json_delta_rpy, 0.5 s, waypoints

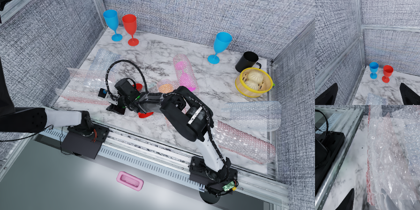R 138 248 46, -16 81 -57, 98 18 -1, 40. L 301 395 516, 94 28 -21, 28 -96 -3, 93. Camera -91 -80 710, 41 13 -90, 30 -95 0

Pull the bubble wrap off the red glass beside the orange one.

{"right": {"position": {"x": 6.2, "y": -24.1, "z": 10.7}, "rotation": {"roll": 0.3, "pitch": -0.7, "yaw": -0.7}, "grip": 0.54}, "left": {"position": {"x": -20.6, "y": -62.3, "z": -67.2}, "rotation": {"roll": 14.1, "pitch": 14.7, "yaw": -15.5}}}
